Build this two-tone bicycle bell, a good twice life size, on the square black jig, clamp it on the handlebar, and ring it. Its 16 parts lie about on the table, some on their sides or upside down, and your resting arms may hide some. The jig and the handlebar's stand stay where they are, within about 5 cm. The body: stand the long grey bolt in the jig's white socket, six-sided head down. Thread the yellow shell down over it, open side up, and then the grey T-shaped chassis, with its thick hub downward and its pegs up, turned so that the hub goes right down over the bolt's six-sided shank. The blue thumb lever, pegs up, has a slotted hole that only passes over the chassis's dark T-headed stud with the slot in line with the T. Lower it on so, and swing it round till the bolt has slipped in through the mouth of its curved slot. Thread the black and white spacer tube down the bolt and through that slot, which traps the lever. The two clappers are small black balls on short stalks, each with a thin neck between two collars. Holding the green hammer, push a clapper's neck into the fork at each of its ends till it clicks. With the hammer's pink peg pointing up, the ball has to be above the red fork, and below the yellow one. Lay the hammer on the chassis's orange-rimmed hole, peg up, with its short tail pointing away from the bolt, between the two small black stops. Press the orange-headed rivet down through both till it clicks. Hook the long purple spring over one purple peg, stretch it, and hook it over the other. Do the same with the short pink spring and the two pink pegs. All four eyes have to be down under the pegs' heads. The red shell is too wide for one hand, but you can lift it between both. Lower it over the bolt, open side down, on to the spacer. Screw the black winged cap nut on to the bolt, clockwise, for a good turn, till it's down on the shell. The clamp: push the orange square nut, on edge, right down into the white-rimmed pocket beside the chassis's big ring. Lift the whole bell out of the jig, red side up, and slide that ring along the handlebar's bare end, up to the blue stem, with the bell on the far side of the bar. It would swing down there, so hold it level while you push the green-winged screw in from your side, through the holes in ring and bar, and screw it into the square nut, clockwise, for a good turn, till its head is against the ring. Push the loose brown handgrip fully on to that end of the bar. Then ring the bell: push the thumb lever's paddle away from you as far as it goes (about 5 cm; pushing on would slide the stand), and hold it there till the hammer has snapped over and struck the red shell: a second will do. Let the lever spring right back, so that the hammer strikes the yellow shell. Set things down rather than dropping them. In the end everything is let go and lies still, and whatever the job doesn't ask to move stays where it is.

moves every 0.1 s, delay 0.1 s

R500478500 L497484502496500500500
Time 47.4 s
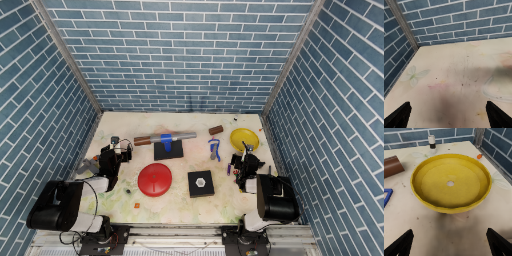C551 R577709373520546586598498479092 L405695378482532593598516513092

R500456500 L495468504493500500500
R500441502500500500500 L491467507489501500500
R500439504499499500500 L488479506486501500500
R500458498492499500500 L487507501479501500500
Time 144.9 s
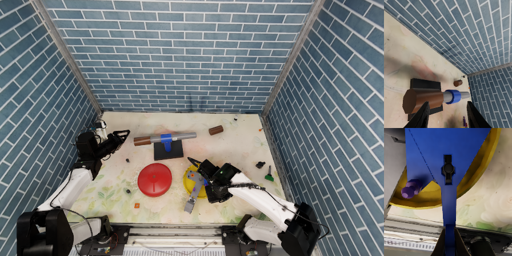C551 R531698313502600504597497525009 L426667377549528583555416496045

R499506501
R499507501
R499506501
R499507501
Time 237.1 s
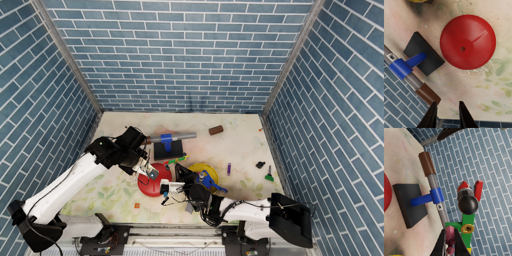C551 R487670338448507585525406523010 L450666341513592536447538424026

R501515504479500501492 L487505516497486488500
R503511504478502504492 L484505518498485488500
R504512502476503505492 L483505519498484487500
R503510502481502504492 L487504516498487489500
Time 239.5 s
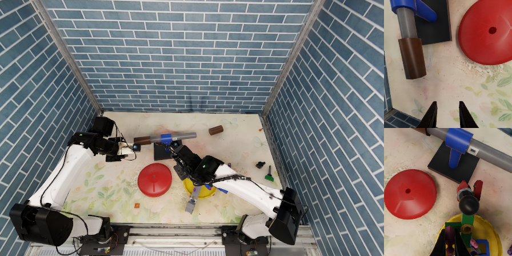C551 R493674342469579553581493558010 L427674356521591536505536407026

R511517497476523500492
R511518496477523499492
R512518496477524498492
R512518496477525498492
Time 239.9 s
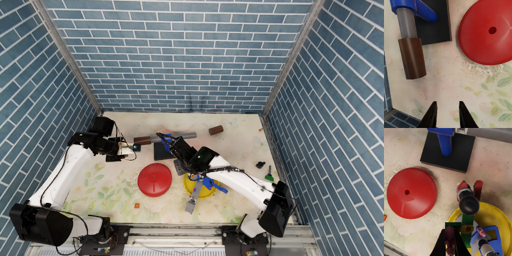C551 R494676343478589541593506537010 L427674356521591536505536407026

R512517496478525497492
R513517495478525497492
R513517495478525496492
R514518494478526495492
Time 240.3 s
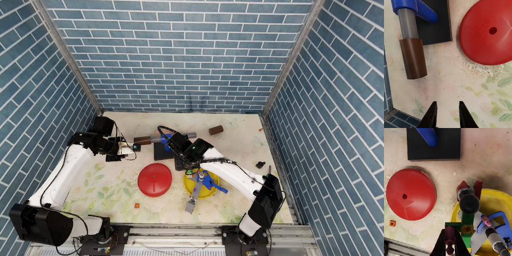C551 R495678343484594529598512513010 L427674356521591537505537407026

R514519494479526494492
R514520493479526493492
R514520493479526493492
R514521493479527492492
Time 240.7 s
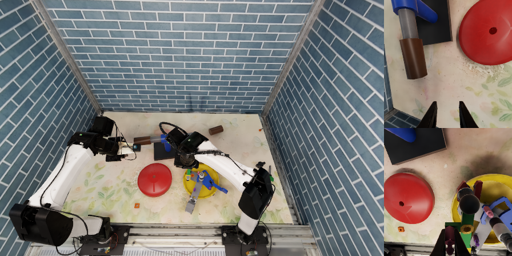C551 R496681344490598518599512490010 L427674356521591537505537407026

R514524493480526492492
R514525492481524492492
R513522491484519493492
R512519492488513494492
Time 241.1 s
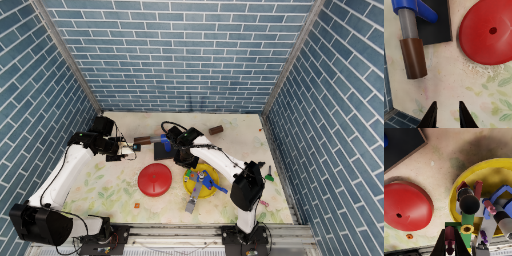C551 R497686344495600506594506466010 L427674356521591537505537407026

R510517493491507495492
R510518493492504494492
R510521493492503494492
R511523494493503494492
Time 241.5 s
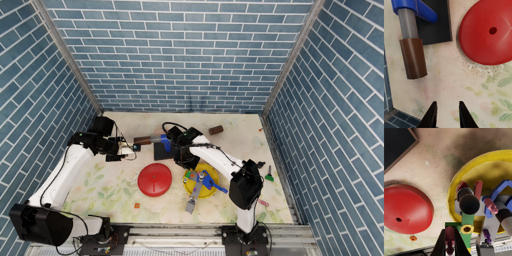C551 R497688344496600503591505460010 L427674356521591537505536407026

R510524494493503494492
R510521495493502494492
R509517495494502495492
R510516495493502494492
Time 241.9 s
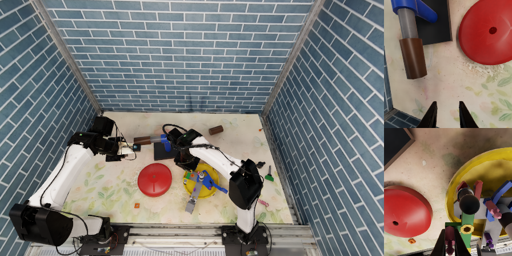C551 R497690344496600503591505459010 L427674356521591537505536407026

R511515494493502494492
R511514494493502494492
R511514494493502494492
R510513494494501494492
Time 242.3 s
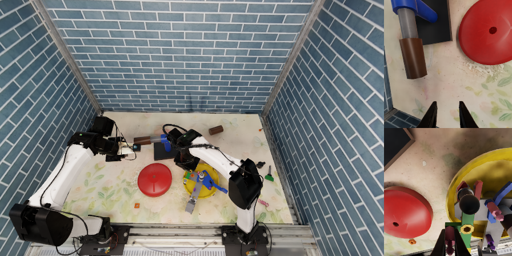C551 R497692344496600502591504458010 L427674356521591537505536407026

R509509493495501495492
R506503495497500497492
R503500497
R501499499
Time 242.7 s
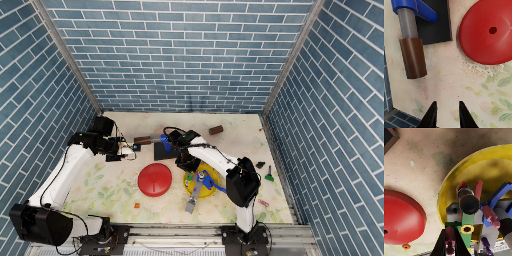C551 R499695343501600497590498457010 L427674356521591537505536407026

hold
hold
hold
hold
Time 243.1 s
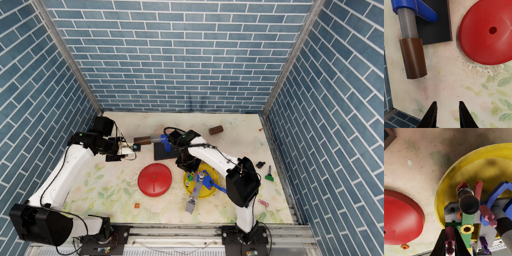C551 R500695342501600496590497457010 L427674356521591537505536407026

R499501501502500500492
R500503501504501500492
R500504502506502500492
R501504504508503499492
R499498506508502501492
R497494506508501502492
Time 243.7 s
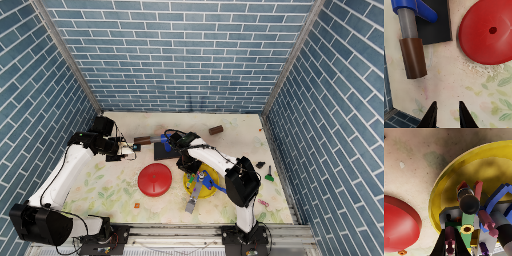C551 R501698342504600496589495455010 L427674356521591537505536407026

R497492505507500502492
R498491504507499502492
R498491503506499502492
R498491503506499502492
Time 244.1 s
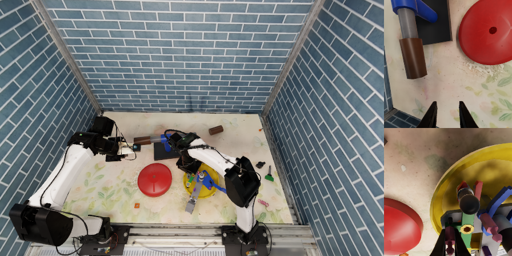C551 R501698342503600498589496454010 L427674356521591537505536407026

R498491502505499502492
R498494502504500501492
R500498501
hold
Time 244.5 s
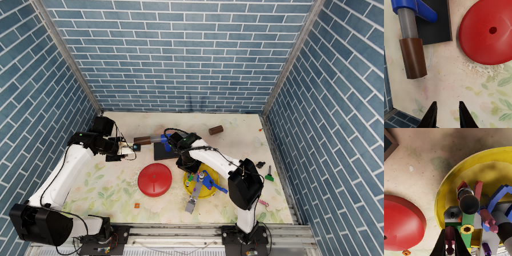C551 R500696343502600503589500455010 L427674356521591537505536407026

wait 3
R499500499500499500492
R498500499501499499492
R498500499
hold
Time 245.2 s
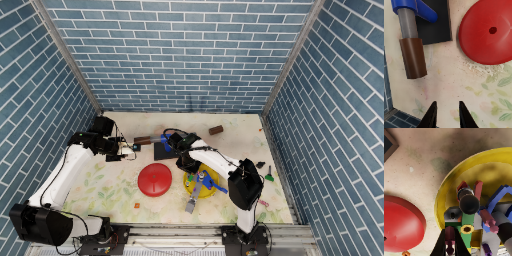C551 R500696343502600504589500455010 L427674356521591537505536407026

hold
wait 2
R500503500
R500506500
R499509500
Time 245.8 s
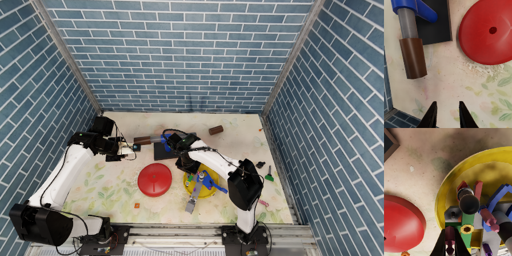C551 R500696343503600504589500455010 L427674356521591537505536407026

R500509500
R499507500
R499505500
R500504500
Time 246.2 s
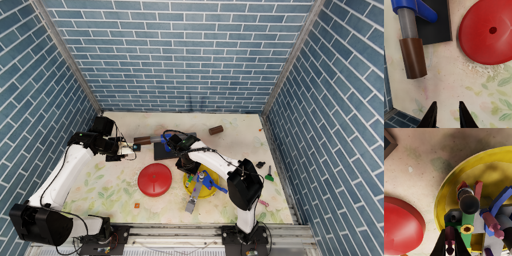C551 R500698343503600505589500455010 L427674356521591537505536407026

R500503499
R500503499
R500503499
R501503499
R500503499
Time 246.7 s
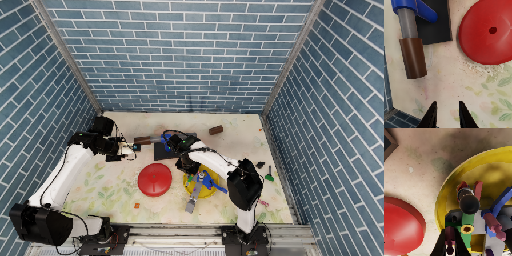C551 R500698343502600505589500455010 L427674356521591537505536407026

hold
hold
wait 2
R500501500500500500514
R500501500500500500511
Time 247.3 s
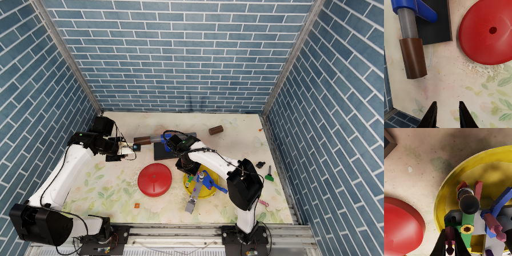C551 R500698343503600505589500455010 L427674356521591537505536407026

R500501500500500500508
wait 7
R500486500
R500472499
R508462505501501500500
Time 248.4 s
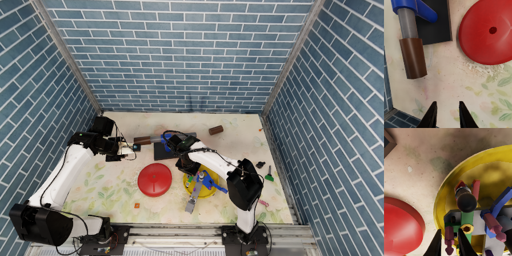C551 R500697343503600505589500455020 L427674356521591537505536407026

R516458510502502499500
R531471516502503496500
R541480521503504495500
R545486525504503495500
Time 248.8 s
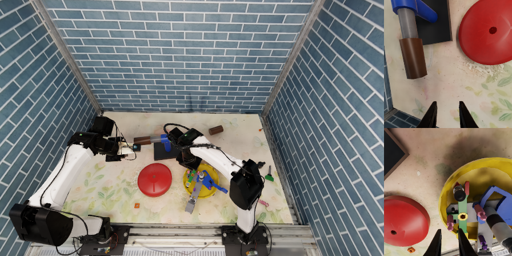C551 R503689346503600506588500453020 L427674356521591537505536407026

R532486517504501497500
R531488517505500498504
R534491519505500498500
R539493523505501497500
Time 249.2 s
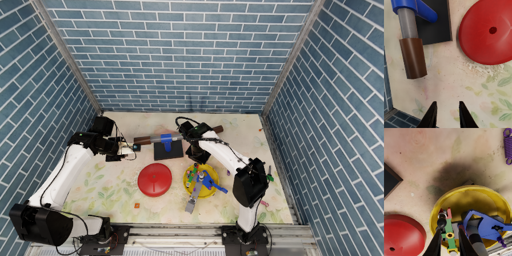C551 R513688353508599509586498449022 L427674356521591537505536407026

R530492521506501498500
R528493522506500498500
R530494523507500498500
R535494527507501498500
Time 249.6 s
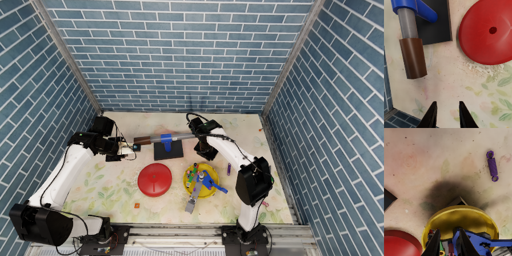C551 R523689359511599511584496446023 L427674356521591537505536407026

R529494522507501499500
R529493523507501499505
R530495524507500498505
R534495529508501498500
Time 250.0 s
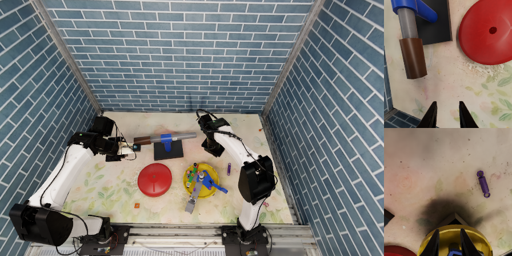C551 R533690365513598514582497442027 L427674356521591537505536407026

R528495523507501498500
R529497524506501497500
R531500525506501497500
R535502529506501497500
